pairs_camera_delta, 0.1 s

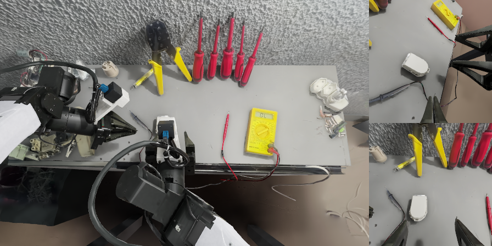R -31 34 532, -1 -67 74, 100 -5 -3, 60. L -134 18 551, 84 18 52, 28 67 -69, 0. Camera 622, -3 -23 -97

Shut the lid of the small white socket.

R: position x=+10 y=+0 z=-11 rotation rx=+1.5 ry=+0.5 rz=+1.8 grip=+1 | L: position x=-8 y=-18 z=-30 rotation rx=+5.3 ry=+1.7 rz=-1.1
